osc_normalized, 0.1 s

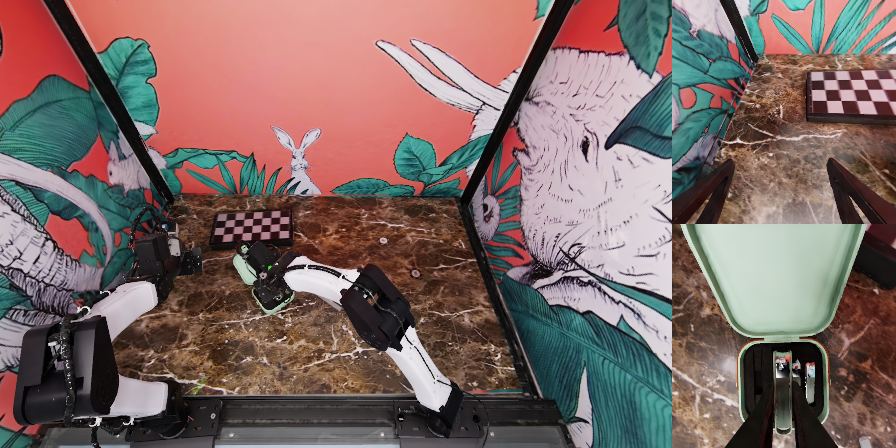R 331 122 46, 33 28 -90, 62 -78 -1, 17. L 390 380 125, 76 21 -61, 18 -98 -12, 91. Camera -105 -49 869, 64 -2 -77, -1 -100 2

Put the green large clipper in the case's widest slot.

[0.006, 0.004, -0.007, 0.014, 0.009, -0.002, 0.73, 0.000, 0.000, 0.000, 0.000, 0.000, 0.000, -1.00]
